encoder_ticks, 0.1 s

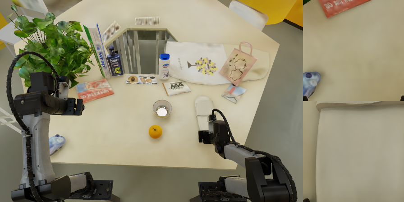R joints 5 77 19 6 0 1, 291 -284 14, 61 5 -79, 8 -100 0, 92. L joints 12 76 97 -84 5 11, 270 352 308, 46 0 -89, -1 -100 0, 93. Camera -100 10 945, 54 2 -84, 2 -100 -1
2110,2928,2268,2117,2054,2060,92,2186,2910,3151,1093,2109,2175,93

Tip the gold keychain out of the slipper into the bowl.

2103,2952,2287,2111,2051,2052,93,2186,2910,3151,1093,2109,2175,93
